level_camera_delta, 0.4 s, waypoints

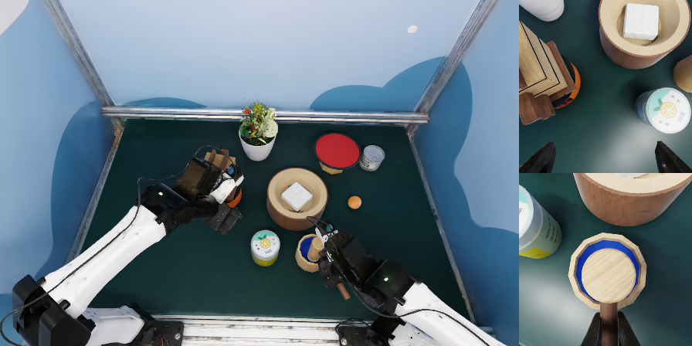R 183 791 259, -22 84 49, 91 1 41, 14. L -85 701 366, 36 84 41, 75 0 -67, 85. Camera 901, 1 83 56, 100 -1 0

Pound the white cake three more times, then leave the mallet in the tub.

R496518505501500500486 L500500500500500500501
